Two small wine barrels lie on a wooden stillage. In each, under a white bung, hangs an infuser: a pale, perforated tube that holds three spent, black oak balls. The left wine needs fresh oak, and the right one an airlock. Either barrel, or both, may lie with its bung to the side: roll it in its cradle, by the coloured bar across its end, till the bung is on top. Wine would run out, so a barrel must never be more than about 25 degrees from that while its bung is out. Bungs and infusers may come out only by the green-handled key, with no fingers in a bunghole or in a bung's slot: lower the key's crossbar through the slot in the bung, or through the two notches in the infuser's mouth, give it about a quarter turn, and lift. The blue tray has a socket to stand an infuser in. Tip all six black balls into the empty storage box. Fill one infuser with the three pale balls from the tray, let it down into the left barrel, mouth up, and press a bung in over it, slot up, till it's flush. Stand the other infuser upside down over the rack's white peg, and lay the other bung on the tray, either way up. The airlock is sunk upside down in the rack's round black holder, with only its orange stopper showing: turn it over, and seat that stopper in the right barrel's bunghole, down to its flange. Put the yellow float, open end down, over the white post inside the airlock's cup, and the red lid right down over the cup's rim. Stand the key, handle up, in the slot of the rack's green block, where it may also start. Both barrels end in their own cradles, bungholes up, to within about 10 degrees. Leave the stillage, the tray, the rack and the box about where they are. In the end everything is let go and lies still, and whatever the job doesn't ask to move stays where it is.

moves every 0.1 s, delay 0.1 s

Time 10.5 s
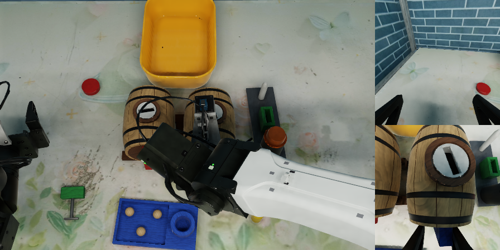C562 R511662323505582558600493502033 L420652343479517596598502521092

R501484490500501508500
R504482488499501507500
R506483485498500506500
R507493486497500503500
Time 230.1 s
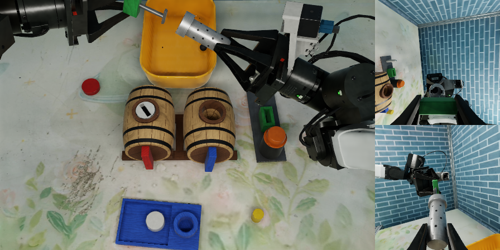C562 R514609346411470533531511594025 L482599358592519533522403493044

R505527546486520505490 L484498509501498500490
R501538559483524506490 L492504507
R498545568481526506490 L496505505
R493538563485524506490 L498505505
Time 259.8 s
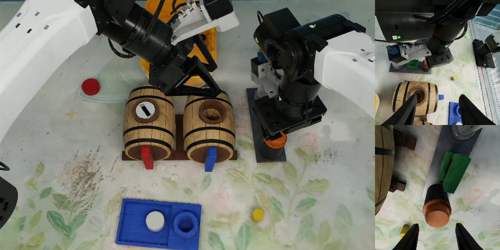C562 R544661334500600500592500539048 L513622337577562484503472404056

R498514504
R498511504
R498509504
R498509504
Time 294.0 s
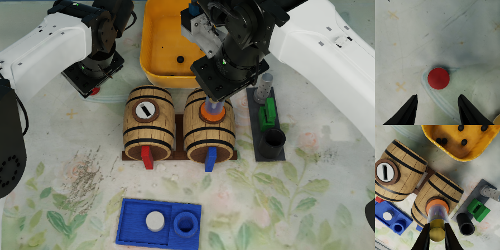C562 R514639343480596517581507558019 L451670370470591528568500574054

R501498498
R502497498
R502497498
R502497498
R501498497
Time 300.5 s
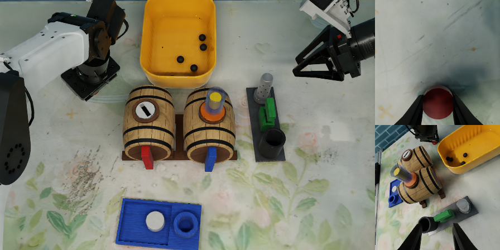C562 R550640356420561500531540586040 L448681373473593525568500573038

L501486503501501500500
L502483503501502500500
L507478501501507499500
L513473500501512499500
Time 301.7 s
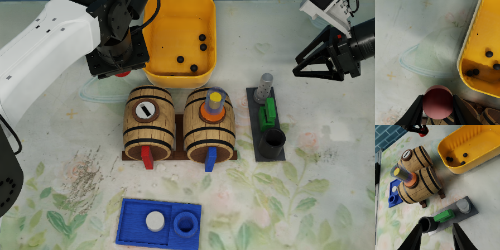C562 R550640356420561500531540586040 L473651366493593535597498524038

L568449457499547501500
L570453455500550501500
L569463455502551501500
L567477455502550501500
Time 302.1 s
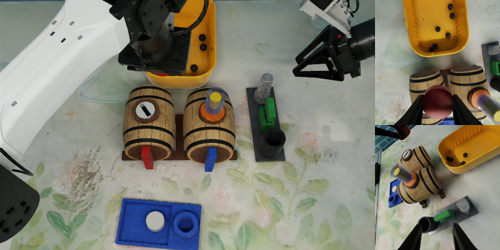C562 R550640356420561500531540586040 L495635354510593535598498478038

L552498462501541502500
L541508471501533501500
L526512483500521501500
L516510491500512499500
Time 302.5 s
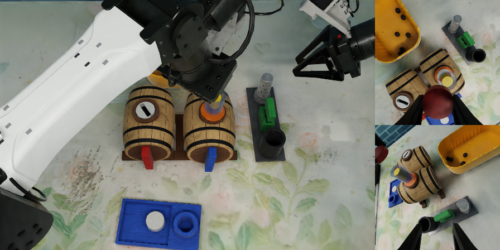C562 R550640356420561500531540586040 L510633341521594528579501439038

L511502497502506498500
L510502499501504497500
L509499499502503497500
L509498500502502497500
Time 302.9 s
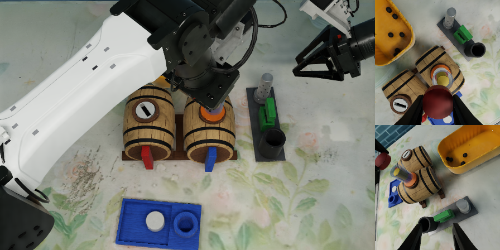C562 R550640356420561501531540587040 L511634340521594527577501436038

L509498500502502497500
L508498500502501497500
L507499499501501497500
L505498498
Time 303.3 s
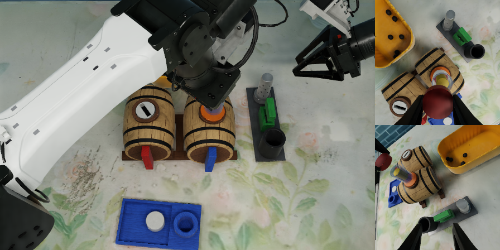C562 R550640356420561501531540587040 L512635341522594527577501436038

L504495498
L502494499
L500495499
L499495500
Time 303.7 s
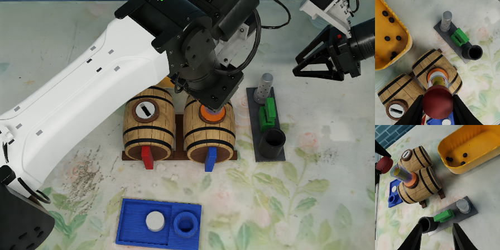C562 R550640356420561501531540587040 L513635341523593527576500435038

L499495500
L499497500
hold
hold
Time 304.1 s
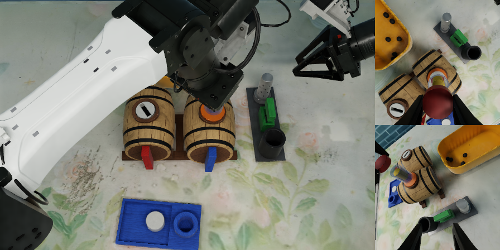C562 R550640356420561501531540587040 L513634341524593528576500435038

hold
L494504496497500504500
L489508492494500508500
L494509496495500509500
L501514503496500508500
L507522507496500507500
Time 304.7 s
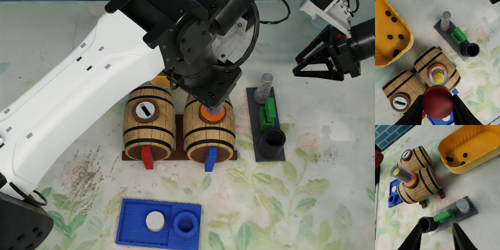C562 R550640356420561501531540587040 L512631340523593527576500435038

L507529508496500507500
L503529506496499507500
L501525504497499506500
L500521503498499506500
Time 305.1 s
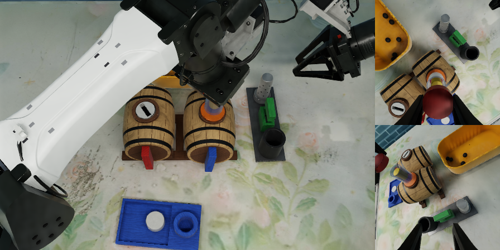C562 R550640356421561501531540587040 L514633341522594526576500435038

L500520504498500505500
L500520504498500505500
L500520504498499505500
L500520504498499505500
L500520504498499505500
L500518503498500505500
L500511502499500503500
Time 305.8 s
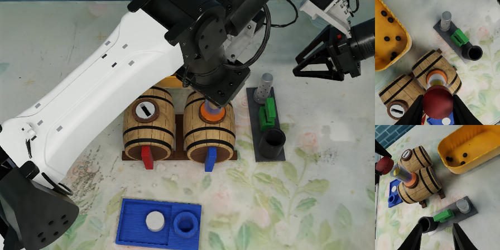C562 R550640356421561501531540587040 L515636342519595525576501435038

L499503500
L499497499
L499497499
L499497499
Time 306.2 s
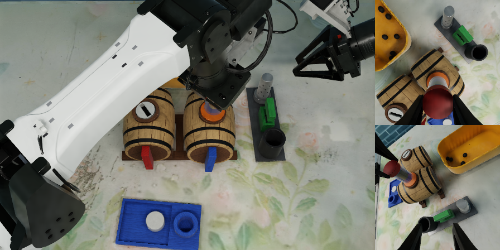C562 R550640356421561501531540587040 L515639342517596524576503435038

L499497499
L500497499
L500497499
L500497499
L499497499
L499497499
L500497500
L501496502501500499500
L502495502
L502494503502500498500
L502494503
L501496502
L501497502
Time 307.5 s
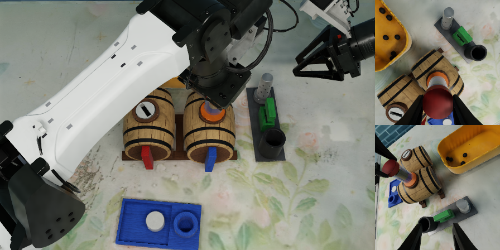C562 R550640356421561501531540587040 L515638342518595524576503435038

L501496502
L501497502
L501497502
L501497502
L500497501
L500497501
hold
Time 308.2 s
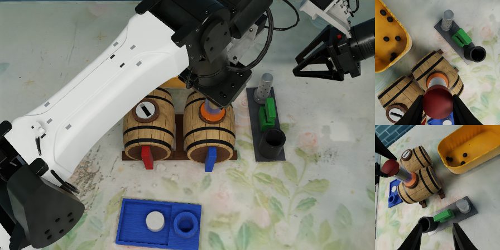C562 R550640356421561501531540587040 L515637343519595525576502435038

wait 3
L501501500
L501501501
L501503501
L501505502
L501508502
L500510501
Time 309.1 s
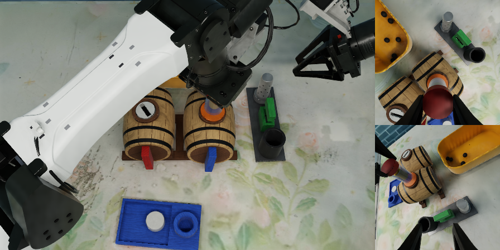C562 R550640356421561501531540587040 L515638343519595526576502435038

L500510500498500501500
L500507500
L500505500
L500505499
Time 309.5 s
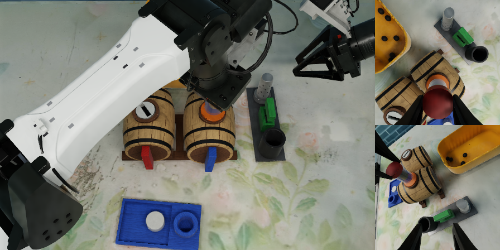C562 R550640356421561501531540587040 L515640343518595525576503435038

L500505498
L500503499
L500503499
L500503498
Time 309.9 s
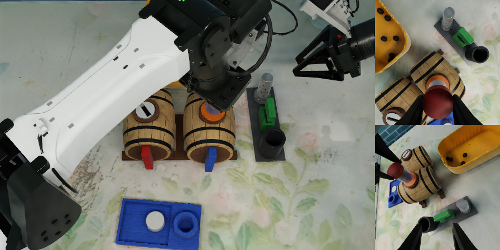C562 R550640356421561501531540587040 L515640343518595525576503435038

L500503499
L500503499
L499503499
L499503499
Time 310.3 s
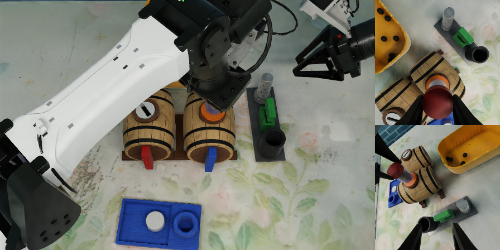C562 R550640356421561501531539587040 L515640343518595525576503435038

L499503499
L499503499
L499503499
L499503499
L499503499
L499502499499500502521
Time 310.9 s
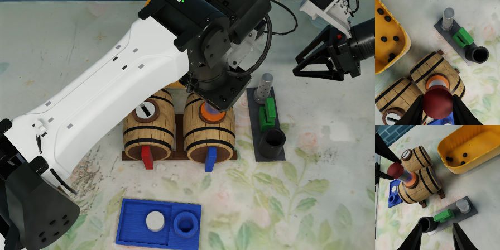C562 R550640356421561501531539587040 L515640343518595525576503435038

L499502499499500502521
L500502500499500501514
L501501501
L502501502
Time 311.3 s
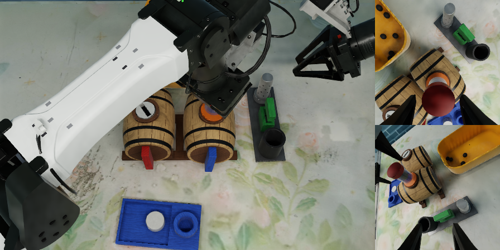C562 R550640356421561501531539587040 L514641342517595524576503435059

L502501502
L502501502
L502502502
L506497506503500498500
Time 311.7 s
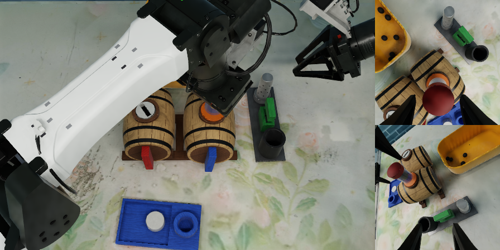C562 R550640356421561501531539587040 L515640343518595525576503435059

L510492511505500495500
L511478512508500493500
L512468512510500491500
L505465506508500493500
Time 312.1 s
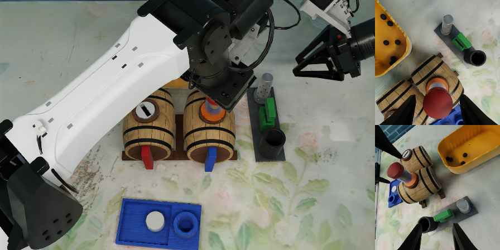C562 R550640356421561501531539587040 L517637344521594528576502435059

L499466499505500495500
L494470496504499496500
L490476494503499497500
L480481492502497498500
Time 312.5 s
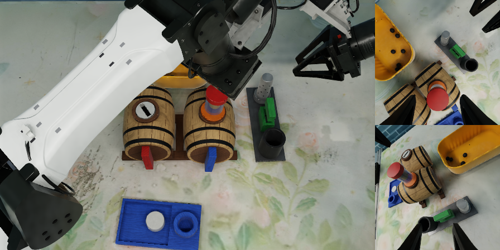C562 R550640356421561501531539587040 L518631345525591532576502435059

L470478490503496498500
L455474487503494497500
L446472485504492497500
L447474484504492497500
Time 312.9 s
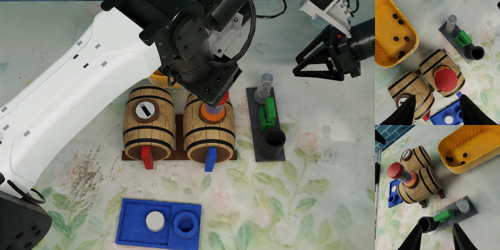C562 R550640356421561501531539587040 L508630341521593530578502438059

L453478485503493497500
L467483490503495498500
L477489493502496498500
L488492496502498498500
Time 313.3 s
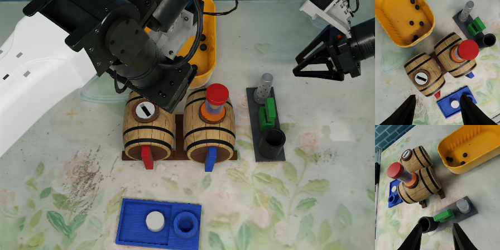C562 R550640356421561501531539587040 L493626337519593532582502443059

L493493496502499498500
L495490498503499498500
L496489498504499498500
L496489498504499498500
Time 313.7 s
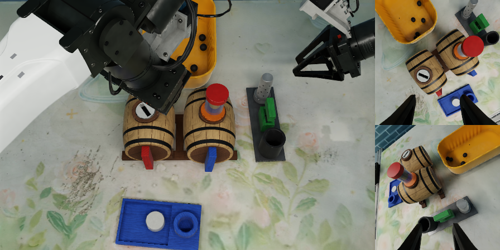C562 R550640356421561501531539587040 L492626336518593531583502444059

L496489498504499498500
L497490499503499498500
L499493500502499498500
L499498501
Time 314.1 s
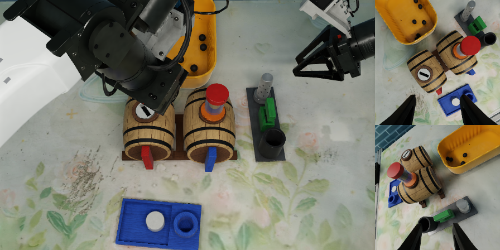C562 R550640356421561501531539587040 L491624336520592533583502444059

hold
L499502501
hold
hold
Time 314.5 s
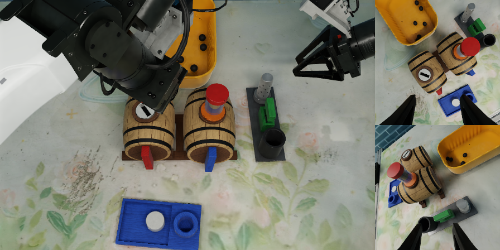C562 R550640356421561501531539587040 L491623336521592534583502444059

hold
hold
hold
hold
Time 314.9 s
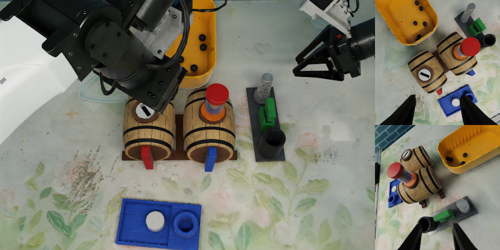C562 R550640356421561501531539587040 L491623336521592534583502444059

hold
hold
hold
hold
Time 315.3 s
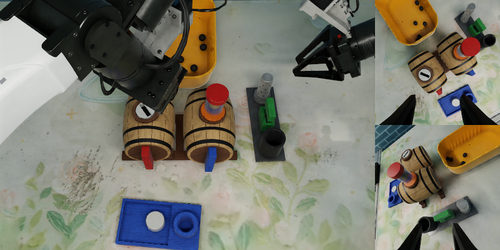C562 R550640356421561501531539587040 L491623336521592534583502444059

hold
hold
hold
hold
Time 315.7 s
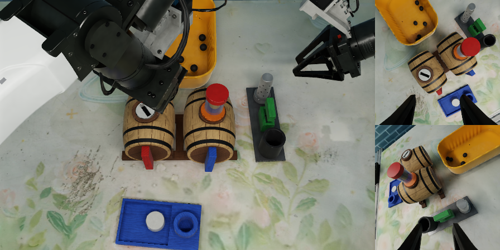C562 R550640356421561501531539587040 L491623336521592534583502445059

done
